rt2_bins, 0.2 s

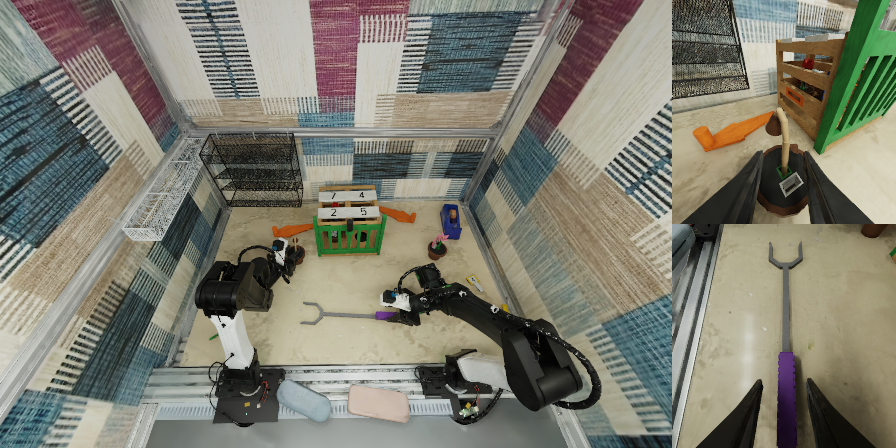R 186 -131 54, 4 69 -72, 100 -7 -2, 45. L 420 210 83, 87 -47 -15, -47 -88 0, 41. Camera -124 30 897, 64 1 -77, -1 -100 -2

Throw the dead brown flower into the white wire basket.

0 128 128 128 128 128 128 128 132 126 127 128 127 128 145
